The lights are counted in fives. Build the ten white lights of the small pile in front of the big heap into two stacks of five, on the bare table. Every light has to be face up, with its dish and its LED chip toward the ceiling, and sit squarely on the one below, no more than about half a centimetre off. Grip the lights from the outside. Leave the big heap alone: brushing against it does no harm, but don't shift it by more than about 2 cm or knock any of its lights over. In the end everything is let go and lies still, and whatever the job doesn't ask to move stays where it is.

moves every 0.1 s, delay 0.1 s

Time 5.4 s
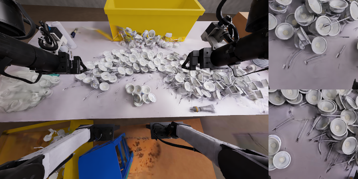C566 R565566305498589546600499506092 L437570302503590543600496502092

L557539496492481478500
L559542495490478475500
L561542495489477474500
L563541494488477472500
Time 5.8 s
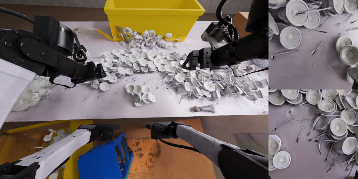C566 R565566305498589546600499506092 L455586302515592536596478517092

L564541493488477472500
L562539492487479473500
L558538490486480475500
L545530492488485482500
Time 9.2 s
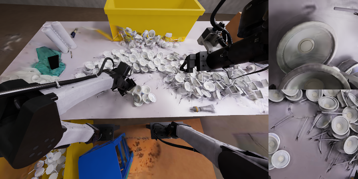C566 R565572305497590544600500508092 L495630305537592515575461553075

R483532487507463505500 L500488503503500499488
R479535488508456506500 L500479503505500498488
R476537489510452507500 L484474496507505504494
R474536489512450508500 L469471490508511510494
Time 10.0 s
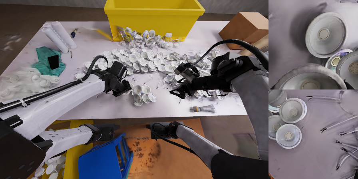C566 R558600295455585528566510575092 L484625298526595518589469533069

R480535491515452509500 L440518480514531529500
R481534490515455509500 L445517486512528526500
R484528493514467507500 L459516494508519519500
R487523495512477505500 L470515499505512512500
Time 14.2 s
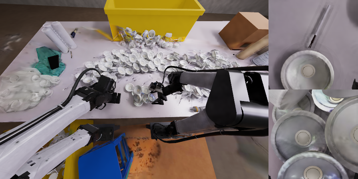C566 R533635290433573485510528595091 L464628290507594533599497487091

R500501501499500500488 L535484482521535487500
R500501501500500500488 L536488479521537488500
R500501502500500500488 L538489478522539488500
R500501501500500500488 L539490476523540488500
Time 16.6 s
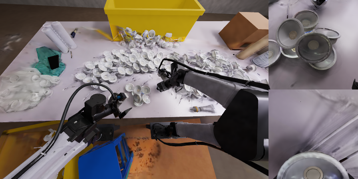C566 R554633312488596525591501541068 L490615278571554546554500416091

R509501499500502497500
R505500499
R503499500
hold
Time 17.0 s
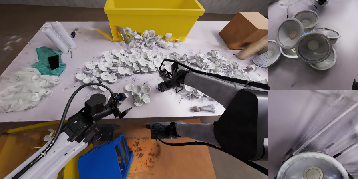C566 R556634311491597524592498539068 L490615278571554546554500416091

hold
hold
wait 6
R499502502 L506504504
R499505503 L512508507499500501500
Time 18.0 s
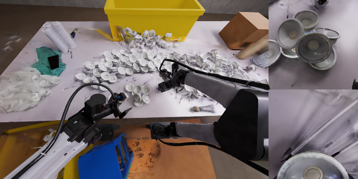C566 R557634311492597525592498539068 L491615279571553546554500416091

R499508501498500500500 L522520513497499503500
R499510497496500500500 L528529518497497504500
R499510497496500500500 L528533520497495503500
R499509497496500500500 L525533520498494502500
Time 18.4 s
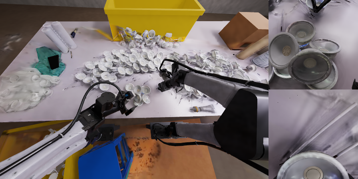C566 R557634312492596526592497539068 L501619283573552545551503414091

R499508498497500500525 L516525517499494500500
R499508498497500500525 L509520512498495500500
R499508498497500500515 L503511508498496500500
R499508498497500500500 L500508504498497501500
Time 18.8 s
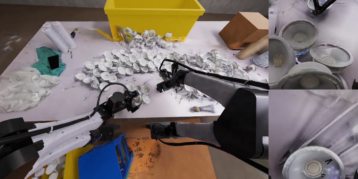C566 R557635312492596525592498539091 L507626288572551547553503415091

R500498497499500500500 L499503503499497501494
R500486498502500500500 L500502502499498500494
R496470492505505504500 L499502503499498500488
R492456488507510507500 L499503502498498500488
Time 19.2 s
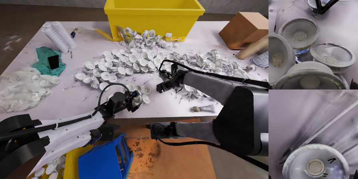C566 R557635310492597523592499539091 L507627288572551547553503415084

R482456480504519515500 L499503502498498500488
R472466473499526522500 L500501502499498500488
R464478467495531528496 L500490502502499498488
R459484463492533530500 L500480502504500497488
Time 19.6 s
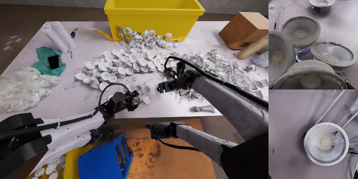C566 R553623303486595528597508521091 L507628288571552547554502416070

R456487462491534532495 L486471502503495496494
R456487462490535532500 L473465504501490496494
R459488463490535530500 L461471505490484504494
R462488465489533529500 L453483506480479512504
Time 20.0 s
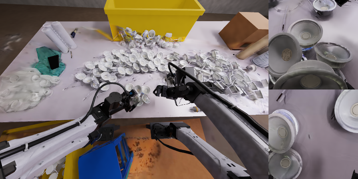C566 R541619292470590531593535489087 L501623287568555549559500419070

R469490471489526522500 L455480511477476514500
R475493474489519516500 L458473517479475514500
R484497483491512510500 L456477516478474515500
R492499490494508506500 L454484514477474517500
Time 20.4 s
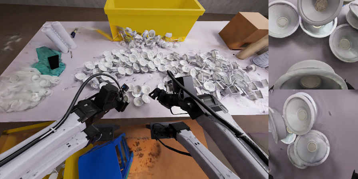C566 R532616283460585533579551467087 L483623285539584538578492438070

R497500495496505504500 L455488512478476518500
R498500495497502502500 L457489512480477518500
R498500495 L464490512486483514500
R498500495 L469490512492488510500
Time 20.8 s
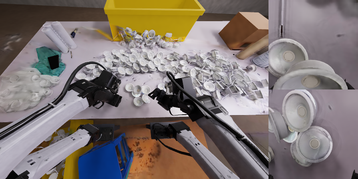C566 R531616282459585532576552460087 L468622284511598515592496461070

R497499497 L480491510498494505500
R498500498 L490491509501497502500
R498500498 L496491507
L498491506
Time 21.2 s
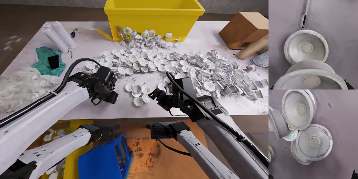C566 R531616282458585532575552460087 L462621286504599510595500469070

L498492506
L498492506
L499494505
L499497503
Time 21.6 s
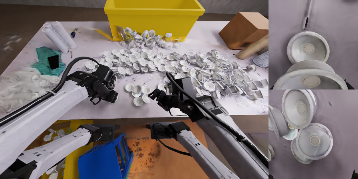C566 R530616281458585532575552460087 L462620287503599511595500469070

hold
hold
hold
hold
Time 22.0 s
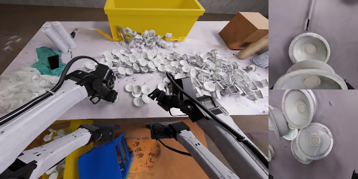C566 R530616281458585532575552460087 L462619287503599511595500469070

R497506503498500499500 L500506502494500501500
R494512507496500498500 L501512505489500503500
R488525514492501496500 L501521508487501503500
R485536519489503494500 L501526508487501502500
R486541516488504493500 L501522505490501501500
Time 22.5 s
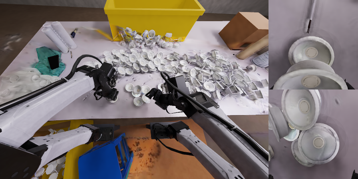C566 R526620284457587526577550460087 L461624289499600499595501469070

R489542513488504493500 L503518503493501500500
R494530510493504494500 L504509502
R498522507495504495500 L504504503
R501510506499503496500 L504501503501500497500
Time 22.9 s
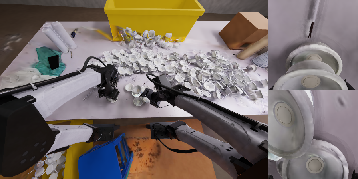C566 R521632286462592514579540453087 L461630289496599490595501468070

R502506506500503497500 L505501502501500497500
R503502506501502497500 L505501502
R503502506502502498500 L505501502
R503501506502501498500 L504501500
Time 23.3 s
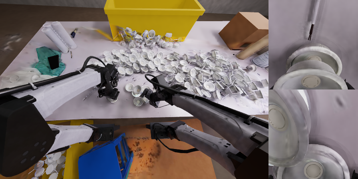C566 R521634286463592512578538451087 L461630290497600491595500468070

R503501506502501498500 L502501500
R502501505
R502501504
R501500503
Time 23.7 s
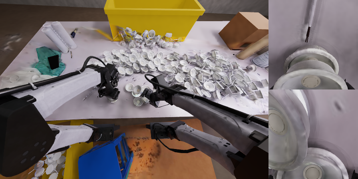C566 R521635287465593513579537451087 L462630290499600491595499468070

R500499502
hold
hold
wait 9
R499500501500500500494 L500501499500500501523
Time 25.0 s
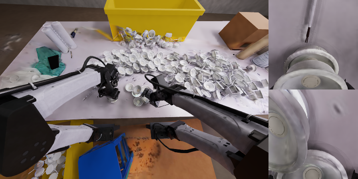C566 R522635287465593514579537451087 L462630290499600491595498468070

R499500501500500500494 L500501499500500501523
R499500501500500500488 L500502498500500501514
R499499501500500500488 L500502498
R496489500503500501488 L500492499503499499500
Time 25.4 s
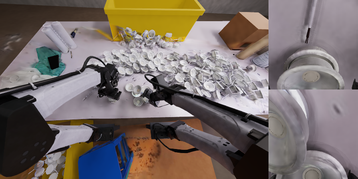C566 R522635288465593514579537451074 L462630291499600492595498468091

R492479498506500503488 L500482500507499498500
R487457495516497502488 L510471503513506493500
R484440494525495500494 L520464506517513488500
R505441510523492491494 L529470508517522483500
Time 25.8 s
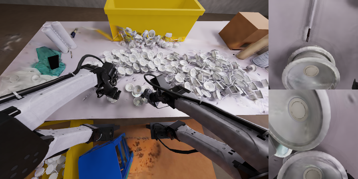C566 R518627286463590521580543458068 L463625292502600501594498466091

R530453526517491481494 L536477509515529480500
R553485540513488473504 L541484506513534479500
R563508544513482470500 L543486505513536478500
R569523542511478468500 L544486504514537476500
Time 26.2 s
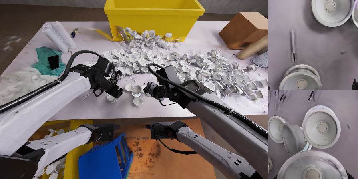C566 R526614295474590535588537470068 L472618298523596516582489444091

R569525542511474467500 L545485503514538475500
R563527533506475470500 L543484501513537476500
R557531524502477473500 L540486501512534477500
R539530510496482481500 L537489500507527482500
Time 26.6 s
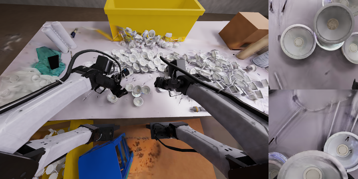C566 R548620311493589544598514487068 L484614302550585517554485417091

R526528499492487487500 L534489499504521486500
R512520493493491492500 L525488500503514490500
R507511495497494495500 L519484503504509492500
R504505496499496497500 L515484503504506494500
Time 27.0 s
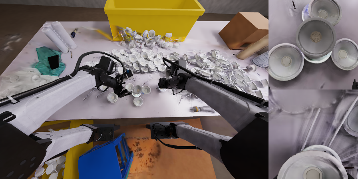C566 R555627313499592539600502498068 L490615301561579509538482409091

R504505495498498498500 L513486503503505495500
R503506494498499498500 L512487503503504496500
R503505494 L512487503503504496500
R503505494 L509490501502503497500
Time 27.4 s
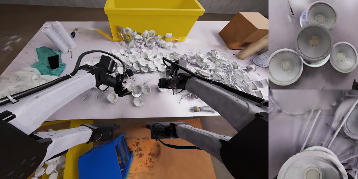C566 R556627314500592540600500500068 L492614302563577509535482408091

R502506494 L505494500
R501504496 L502497500
R500502497
hold
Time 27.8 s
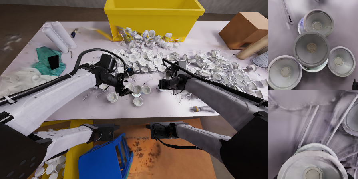C566 R556628313501592539600499500068 L494612302565575509533483407091

hold
hold
hold
R501500502 L505506501498500501500
R503501504 L509512502497499501500
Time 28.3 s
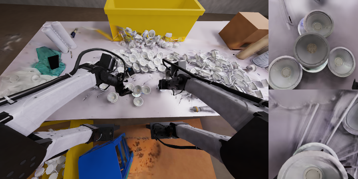C566 R556628312501592538600499500068 L494611302565575509532483407091

R502503503 L519524505495499501500
R501504503 L525532507492497500500
R500505501499500501500 L526538504490496501500
R500507500 L524537501490495502500
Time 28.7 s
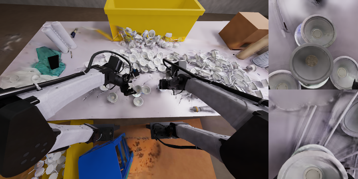C566 R557628313501592539600499500068 L502619304566575505529480407091

R500507500498500501500 L517527499492495502500
R499506500 L510521499494495503500
R499504500 L502513501496495503500
R499503500498500501500 L499509501498496503500
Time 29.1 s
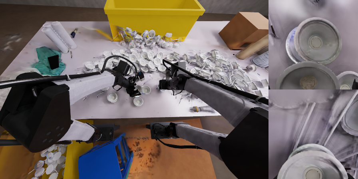C566 R557630312501593537600499499068 L509626304566575501530474408091

R499502501 L497506502499497502494
R499502501 L497505501499497502494
R499500502500500501525 L497505501499497502488
R499500502500500501525 L497505501499497502488
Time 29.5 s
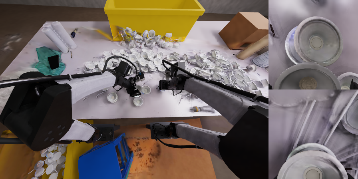C566 R557631312501593536600499499073 L509627304565576501532473409084

R499499502500500500515 L498505501499498502488
R499499502 L498505500499499501488
R499489501503500500500 L499494499501499500488
R499479499505500500500 L499483499504500498488
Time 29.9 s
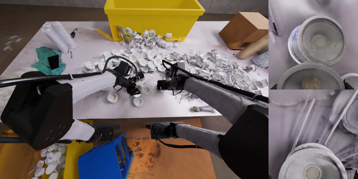C566 R557631312501594535600499499091 L509628305565576502534473410068

R484466492508499502500 L480473493502494504494
R470455487511498503500 L462464488500488510494
R450457481509497505500 L442469484501478516494
R440465476505498506500 L429481485502471521504
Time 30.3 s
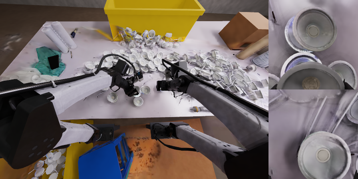C566 R551623307498592539600501504091 L503621300559581504540474412068

R440473476502501507500 L417495480501466526500
R444475478502504507500 L413502479500464529500
R458478484502506506500 L419506483501467526500
R469481490501507505500 L426509487501471523500
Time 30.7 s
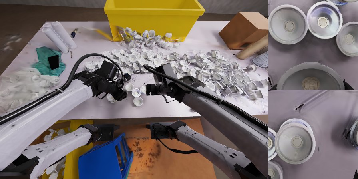C566 R531616297490592537599506512091 L480617293534592518569488429068

R485486497502508503500 L445515492501481515500
R493490501503507502500 L461517495500489509500
R499494502502505501500 L477513497500495505500
R500495502502503500500 L487506498501498503500
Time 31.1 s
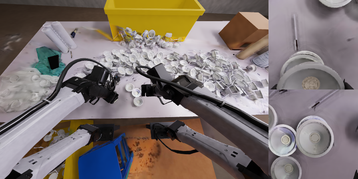C566 R525613295489592538599509508091 L465621291516596523583499444068

R499495502 L492503498
R499495502 L492502497
R499495502 L493502497
R500497501 L493502497
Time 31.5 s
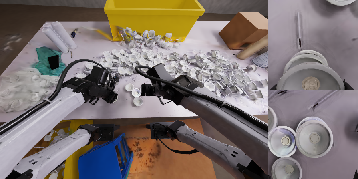C566 R525612295490592539599509506091 L464621291515596523583500444068

L494501497
L496500499
L498500499
hold
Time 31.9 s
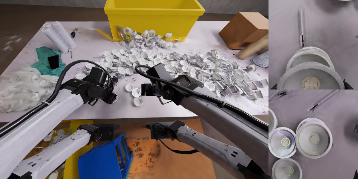C566 R525612296490591539600508506091 L463621290514596524583502445068

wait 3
R499505504498500500500 L501501502
R499512508497501499500 L501502504
R497527516494501497500 L501504504
R495540522492500496500 L501505503498500500500
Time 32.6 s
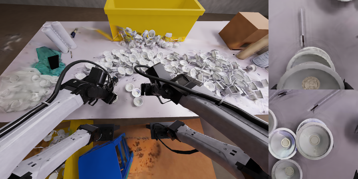C566 R524613297491592538600508505091 L463621291514596525583502445068

R497545521491500496500 L500507500497500501500
R499544517491499496500 L500507500496500501500
R500533510493498498500 L500506500497500500500
R500526506494498499500 L501506500
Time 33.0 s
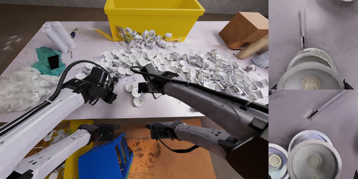C566 R523626303497595531600503503091 L462623291514596523583502445068

R499515503497498500500 L501504500498500500500
R500510501497498500500 L501504499
R500507500498499501494 L502504499
R500507500498499501494 L502504499
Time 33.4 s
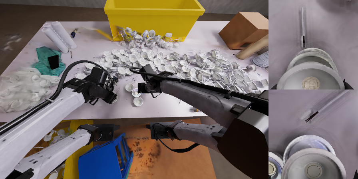C566 R523630305498596529600501504091 L462623291513596523583502445068

R500507500498499501488 L502504499497500500525
R500507500498499501488 L501503499498500500525
R501507499498499500488 L502501500499500500514
R501505499498499500488 L502500500
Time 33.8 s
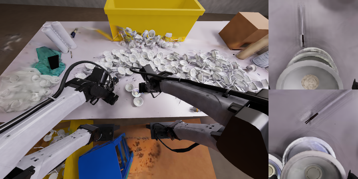C566 R523631305497596529600502504075 L462624291513597521583501445091

R501493498501499502488 L501491500503500499500
R501483499504500503488 L500483499506500498500
R518471503507501503494 L512473494510499496500
R537462506508501503494 L525468489512499495500
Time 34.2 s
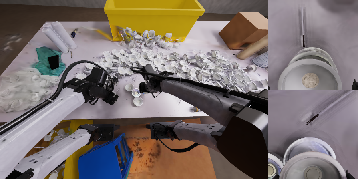C566 R524629305495595530600504504070 L462622291514596524583502445091

R559468511506502500494 L545477483508497494500
R568477512502500497504 L555488480503493494500
R563489511499498496500 L561496481499489494500
R554492512499496496500 L563497485499486494500
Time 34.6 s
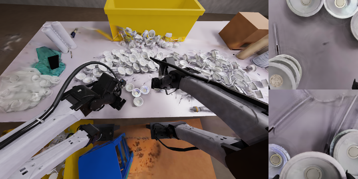C566 R544621309498594533600503495070 L478617284521593529580501440091

R534500508498494497500 L560494490500485494500
R520508503496494496500 L557491492501485493500
R507506500497494498500 L544490496501487495500
R502501501499496499500 L535490498500489496500
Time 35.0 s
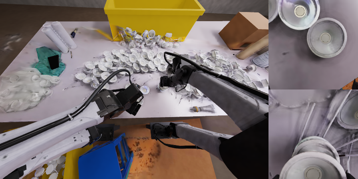C566 R557622311501595530600500497070 L497619277521594527584497446091

R500497502 L521489503501492497500
R499497502 L513489504502494497500
R499497502 L507489504502497498500
R499497502 L506490504502498498500
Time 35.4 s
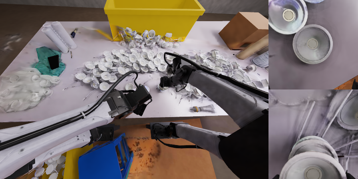C566 R557623311501596529600499500070 L503619276521594527588495452091

R499497502 L506490504503499499500
R499497501 L506491503
L504493502
L501496501
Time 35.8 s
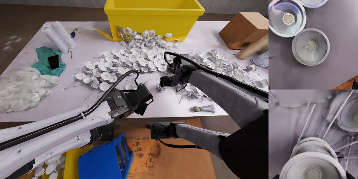C566 R557622312501595530600499500070 L504617277521593529588494453091

L500499501
hold
hold
hold
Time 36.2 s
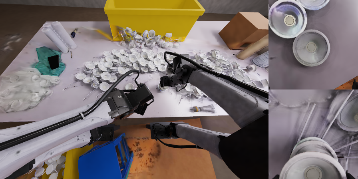C566 R557622312501595530600499500070 L504616277521593530588495453091

R501501502 L502506504499500501500
R501502504502500500500 L504513508498500502500
R500503504501500500500 L507527514497499503500
R500505503 L511537518497500503500
R500507501498500500500 L508541518496500504500
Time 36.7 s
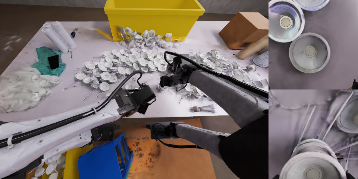C566 R557622312501595531600499500070 L507622279518594529589497454091

R500507500 L504542515495501505500
R500507500 L502531510496501503500
R500505500 L501522507497501502500
R500505500499500500500 L500511505
